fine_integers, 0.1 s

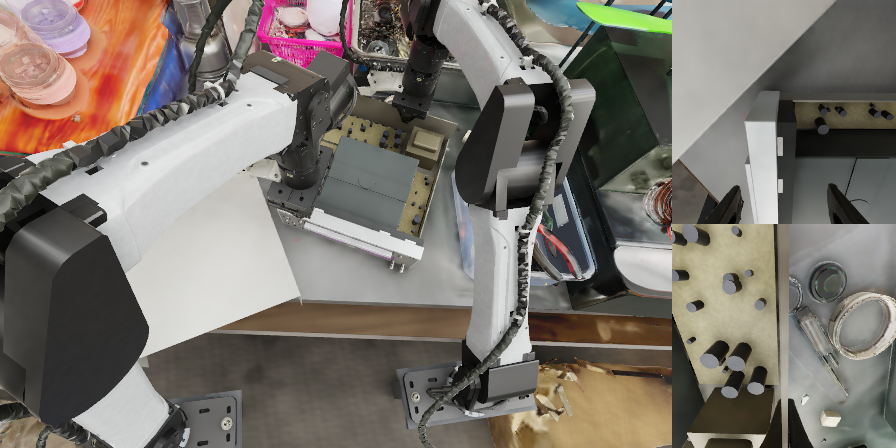R 494 -216 96, 11 -6 -99, 89 -45 12, 2. L 314 1 115, 13 -6 -99, 89 -43 14, 61. Camera 32 13 585, 43 -11 -89, -12 -99 6
49393,-21637,9594,25835,15906,906,246,31445,73,11507,25533,16105,1136,6146

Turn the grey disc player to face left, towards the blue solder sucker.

49419,-21635,9556,25830,15916,904,0,31155,515,9237,25781,15833,1169,6276
